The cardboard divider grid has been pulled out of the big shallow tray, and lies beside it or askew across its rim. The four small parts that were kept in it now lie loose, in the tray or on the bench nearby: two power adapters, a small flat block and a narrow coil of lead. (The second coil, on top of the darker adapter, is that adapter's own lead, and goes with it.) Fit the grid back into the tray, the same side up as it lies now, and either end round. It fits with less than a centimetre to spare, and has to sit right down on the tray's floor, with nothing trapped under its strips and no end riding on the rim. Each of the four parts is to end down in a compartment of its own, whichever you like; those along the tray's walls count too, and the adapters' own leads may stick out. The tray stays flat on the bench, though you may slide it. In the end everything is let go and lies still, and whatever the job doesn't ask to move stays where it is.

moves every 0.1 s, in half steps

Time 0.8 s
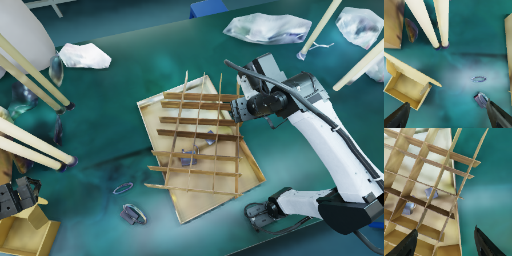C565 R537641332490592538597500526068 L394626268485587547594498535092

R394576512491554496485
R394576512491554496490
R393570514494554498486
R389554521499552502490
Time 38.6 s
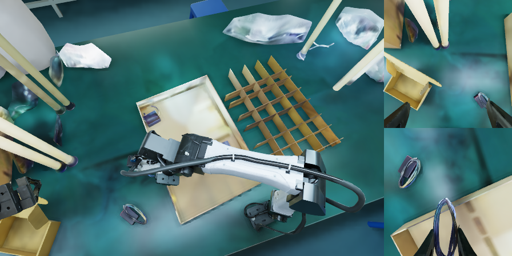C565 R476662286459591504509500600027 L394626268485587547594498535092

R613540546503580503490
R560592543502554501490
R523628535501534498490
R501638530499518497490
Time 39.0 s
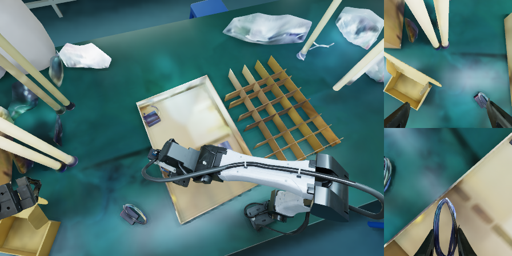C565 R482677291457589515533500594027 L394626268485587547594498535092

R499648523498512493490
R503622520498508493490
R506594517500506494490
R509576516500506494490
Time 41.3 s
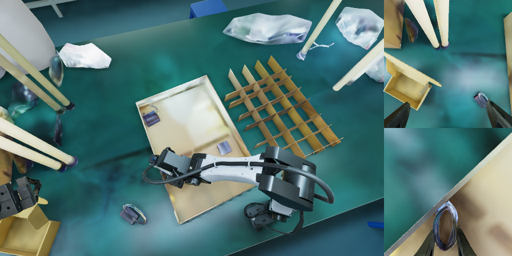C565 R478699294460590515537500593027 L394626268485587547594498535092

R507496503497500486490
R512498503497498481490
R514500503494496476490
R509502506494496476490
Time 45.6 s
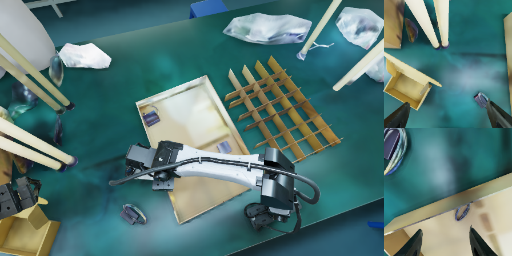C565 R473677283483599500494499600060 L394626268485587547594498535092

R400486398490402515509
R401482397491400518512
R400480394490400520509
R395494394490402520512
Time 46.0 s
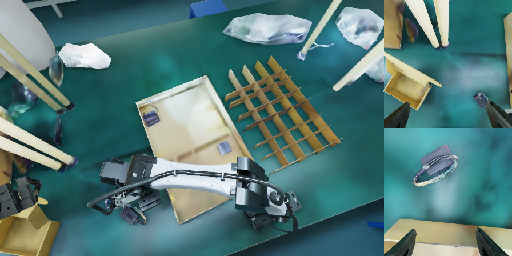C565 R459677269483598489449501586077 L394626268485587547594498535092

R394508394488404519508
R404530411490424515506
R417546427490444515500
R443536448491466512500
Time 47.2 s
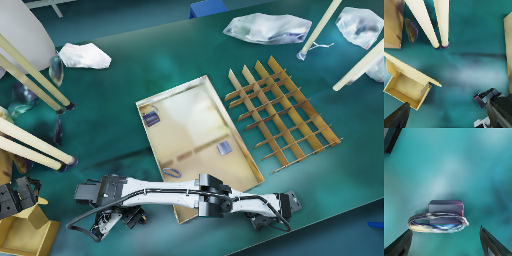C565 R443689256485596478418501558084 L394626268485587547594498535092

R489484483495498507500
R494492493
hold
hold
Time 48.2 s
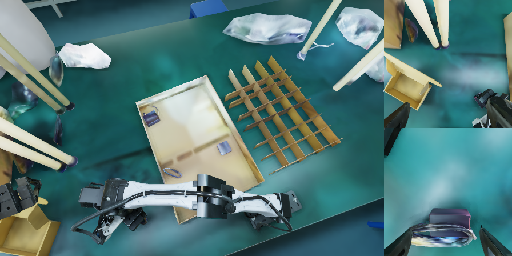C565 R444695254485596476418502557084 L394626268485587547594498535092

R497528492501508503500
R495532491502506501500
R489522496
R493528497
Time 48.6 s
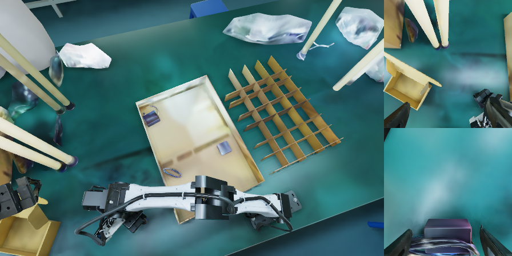C565 R442699253482595476419500558084 L394626268485587547594498535092

R497526501501504496500
R499526502501504496500
R502526501502504494500
R504526501502504494500
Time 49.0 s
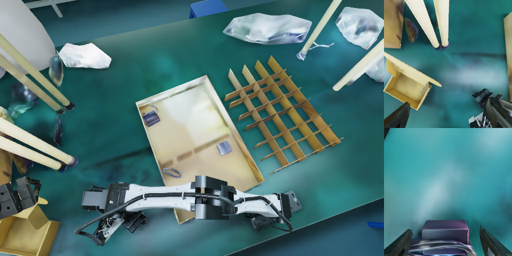C565 R441698253481595476419498559084 L394626268485587547594498535092

R506526502501504492500
R506526502501504492500
R504522501502504494500
R499508502
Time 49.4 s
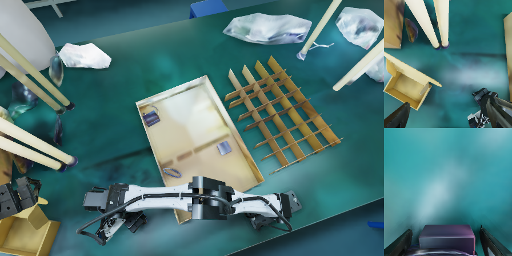C565 R442702253483596476420501560084 L394626268485587547594498535092

hold
R499496502
R499496502
R499496502
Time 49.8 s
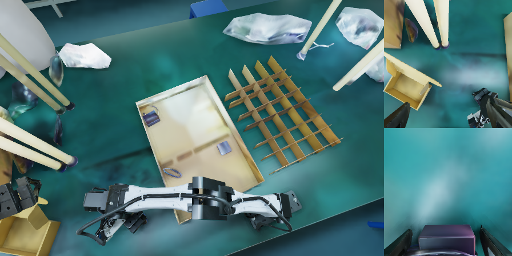C565 R442703253483596477420501560084 L394626268485587547594498535092

R500496500
R500496500
R500496500
R500496500
R500496500
R500496500
R498494499
R498494499
R498494499499498502460
R498494499499500502460
R498494499499500502460
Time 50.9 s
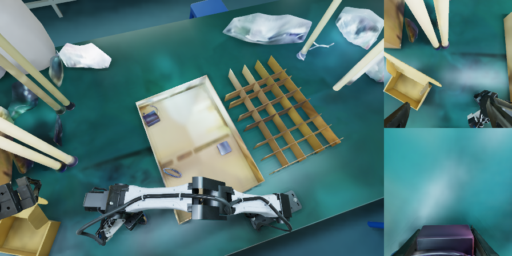C565 R442703253483596477420501560060 L394626268485587547594498535092

R500494500500498500460
R500494500500498500460
R498494499499500502460
R488464502499500508490
R484436502500500511490
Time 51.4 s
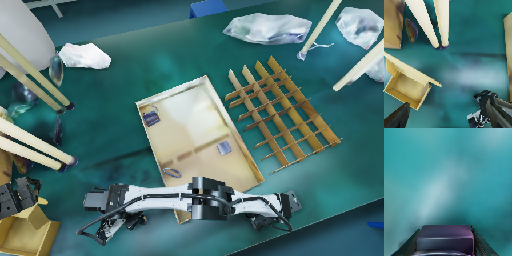C565 R442702253484596477420501560060 L394626268485587547594498535092

R489400506499500513490
R487368510500500517490
R509362525497508512490
R532366538498518506490
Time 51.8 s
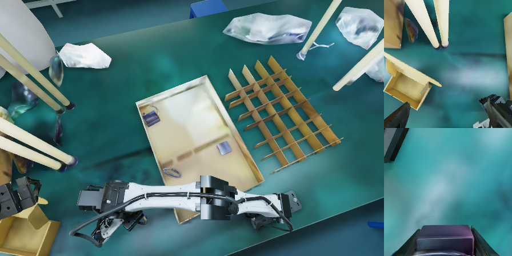C565 R446689253485596477421502561060 L394626268485587547594498535092

R536394566496544505490
R529422595493570506490
R533458612490588503490
R539480614490596498490
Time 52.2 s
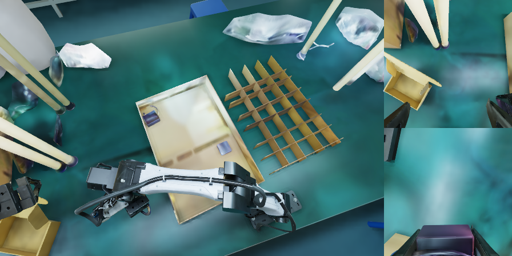C565 R451677266475595480443502582060 L394626268485587547594498535092

R544492607489600496490
R543492603488600497490
R543488605488602497490
R542486607490602498490
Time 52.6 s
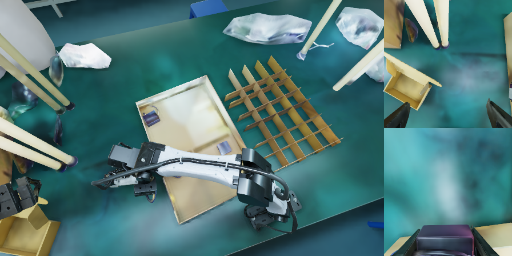C565 R457677281470595489488507599060 L394626268485587547594498535092

R541488609491602501490
R541490609491602501490
R545490610491602501490
R544490612493604502490
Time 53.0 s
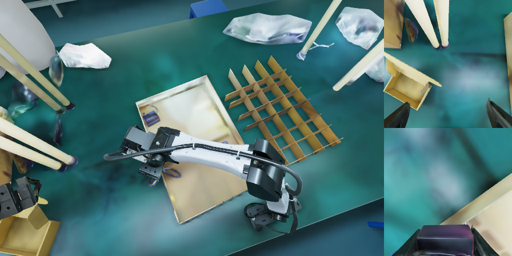C565 R463677297468595500536512593060 L394626268485587547594498535092

R544490612494604504490
R544488612496604505490
R546488613497602507490
R548488613499604508490
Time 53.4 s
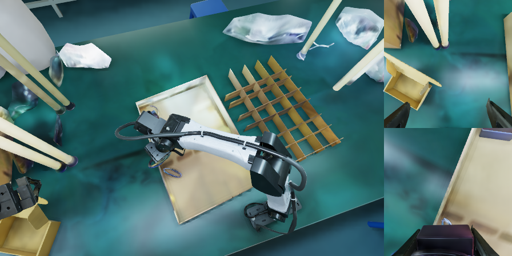C565 R469677312470595512575515564060 L394626268485587547594498535092

R550488614501604509490
R552488615503604510490
R551490617505604510490
R550490619507604509490
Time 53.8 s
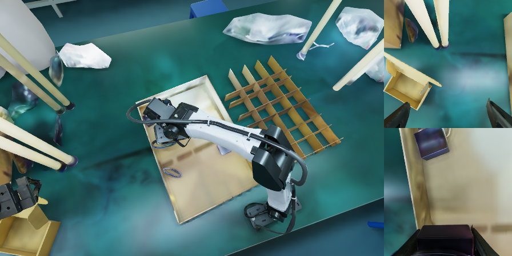C565 R477677327477594524596518521060 L394626268485587547594498535092

R547490622507604509490
R544492623509604510490
R548504624508606507490
R551510621506606507490
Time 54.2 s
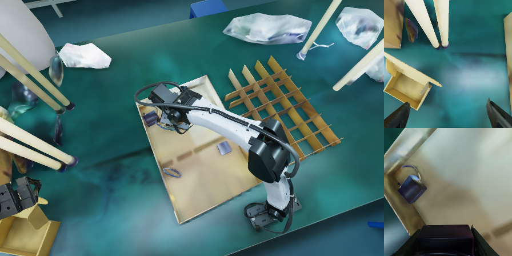C565 R483675343488593534594522474060 L394626268485587547594498535092

R551510623508606507490
R552508624510606508490
R553522628510606508490
R553536633512604509490
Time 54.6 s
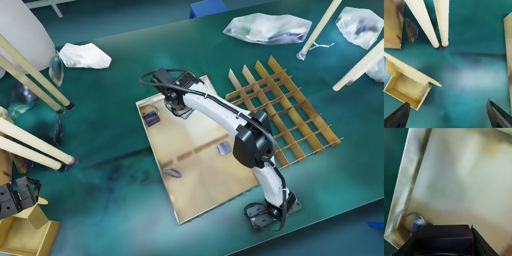C565 R490677359503593536569524432060 L394626268485587547594498535092

R544574618511582504490
R534604599510558502490
R526606566507534498490
R520590549508518497490
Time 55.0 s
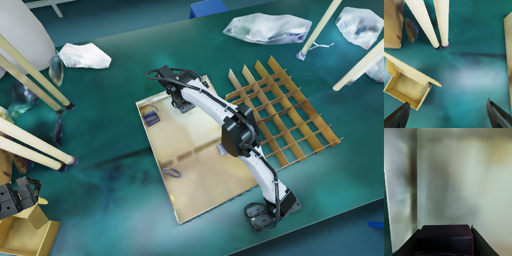C565 R492690372509592537547529417060 L394626268485587547594498535092

R524566533505512493490
R530560522502510490490
R531552519500508489490
R532544517500508489490
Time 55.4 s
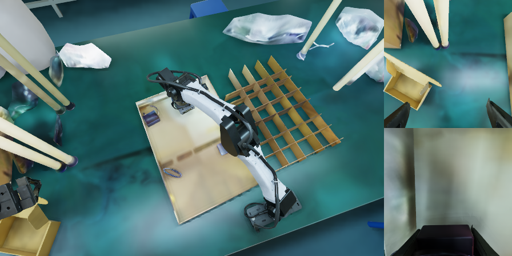C565 R492694374508592538546530417060 L394626268485587547594498535092

R530536516500508489490
R530534516502508490490
R530534516502508490490
R530534516500508489490
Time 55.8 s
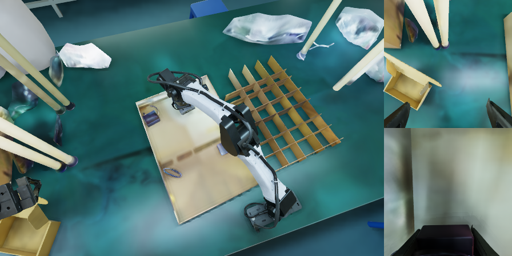C565 R493696374510592538546530416060 L394626268485587547594498535092

R526526515500506489490
R515514510500504494490
R503496508
R498492506
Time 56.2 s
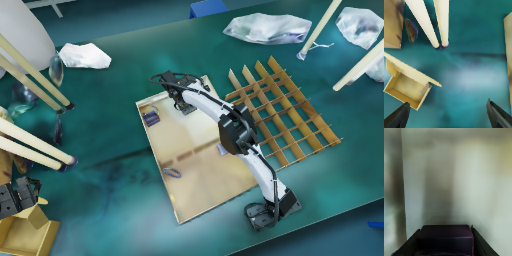C565 R496700376514592537545528415060 L394626268485587547594498535092

R499492504
R497492503
R497494501
R497494501
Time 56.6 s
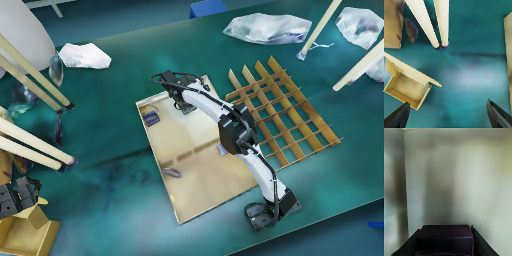C565 R495699376514591538545528415060 L394626268485587547594498535092

R498496499
R497496501
hold
hold
hold
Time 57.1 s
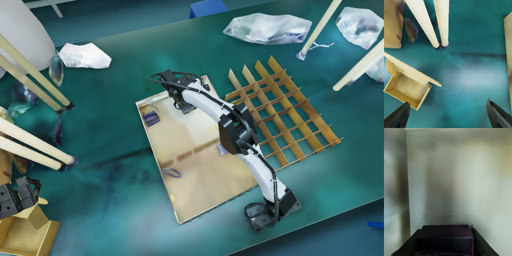C565 R495699376514591538545529415060 L394626268485587547594498535092

hold
R503500499
R508502501
R508502501
R507502498
R504502495498498499533
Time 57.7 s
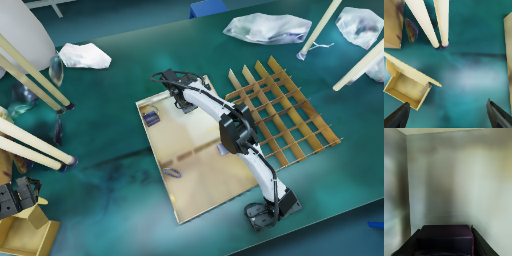C565 R496699377514591538544529415063 L394626268485587547594498535092

R500502494498498499533
R500502494498498499526
R502504490
R502506490
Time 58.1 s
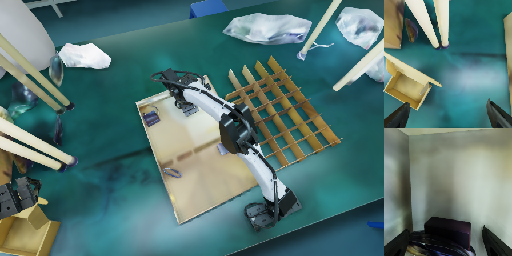C565 R496698377514591539544530415091 L394626268485587547594498535092

R502506490
R495474496501498503500
R487444501506498507500
R492418488505498504500
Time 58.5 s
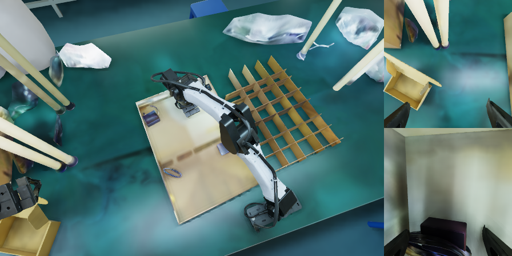C565 R497698376516592537544527414091 L394626268485587547594498535092

R492390476503498503500
R508362469507492505500
R523348468510486508500
R568386480507466503492
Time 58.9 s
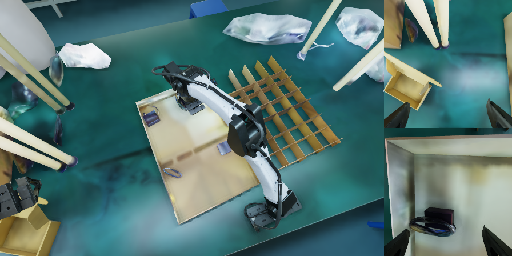C565 R502682370515592536547526416090 L394626268485587547594498535092

R604438498503448497492
R641484508496434488489
R662502508493428480493
R655498501493420480490
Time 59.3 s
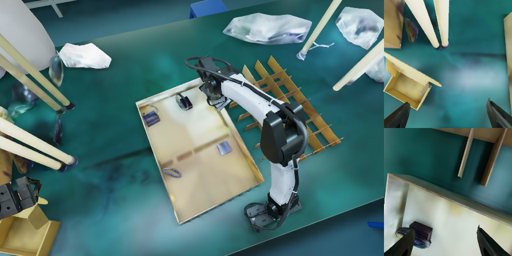C565 R527680371509592538567522429076 L394626268485587547594498535092

R642488500494414483493
R639486503495412485490
R638488505497410486493
R636492504497410486490
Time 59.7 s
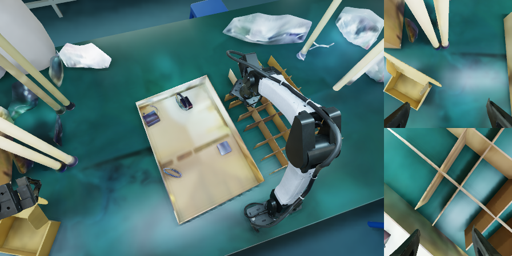C565 R555680371503594534589513455062 L394626268485587547594498535092

R633492505499408487493
R632490509501406487490
R635490506501406487493
R633490511503408488490
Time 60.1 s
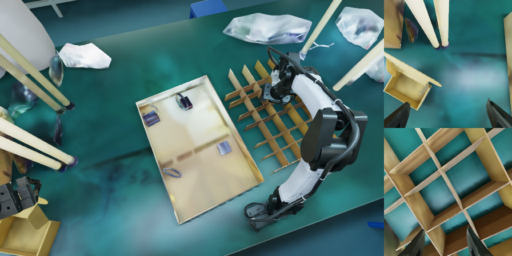C565 R582681368497596529599506490049 L394626268485587547594498535092

R633490527506408490493
R616498528506416490492
R599500528506424491495
R564496527507438494500
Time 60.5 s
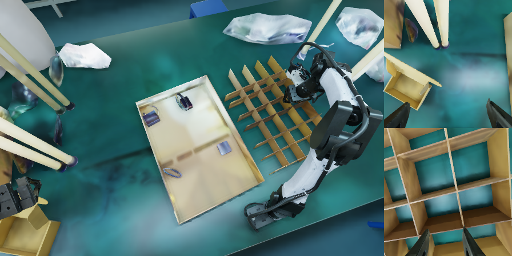C565 R603681369492597524597502523040 L394626268485587547594498535092

R542494529508452497500
R516494526509468499500
R504496523508480501500
R498496521507488503500
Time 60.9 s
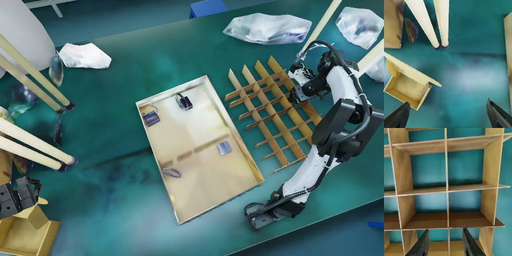C565 R607681370491597524593499537040 L394626268485587547594498535092

R497496518505492504500
R497498518505494504500
R498496521505496504500
R499498514505498504500
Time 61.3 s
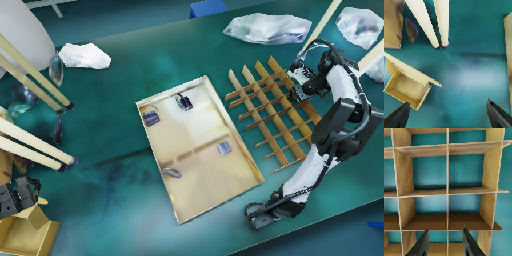C565 R607681371489596525592500539040 L394626268485587547594498535092

R499500508
R500500504
R502500505
R503500503
